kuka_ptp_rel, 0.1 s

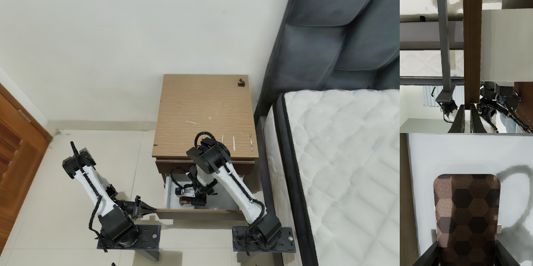R joints 41 160 61 19 -11 -49, 231 16 209, 1 27 -96, 100 1 2, 59. L joints 41 179 72 -51 45 -16, 146 200 285, -3 -96 -26, 100 -3 0, 7. Camera -157 -20 1374, 56 1 -83, 2 -100 0

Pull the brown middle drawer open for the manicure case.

R: PTP_REL {A1 0.02, A2 0.37, A3 0.22, A4 0.24, A5 0.00, A6 0.07}
R: GRIP(52.5)
L: GRIP(0.1)
